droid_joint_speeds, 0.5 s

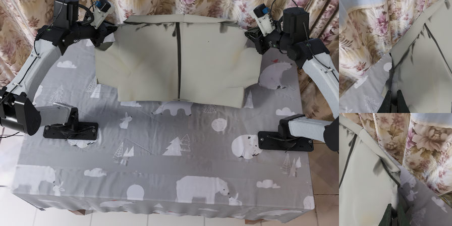R joints 21 59 57 -30 -22 -16, 281 -222 266, 59 63 -50, 75 -66 4, 9. L joints -15 60 57 -33 31 23, 279 238 265, 54 -68 -49, -80 -60 -5, 9. Camera -449 10 1144, 43 2 -90, 5 -100 0

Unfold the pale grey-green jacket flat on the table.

[0.37, -0.16, 0.56, -0.65, 0.33, 0.19, 1.00, -0.29, -0.19, 0.54, -0.63, -0.25, -0.18, 1.00]
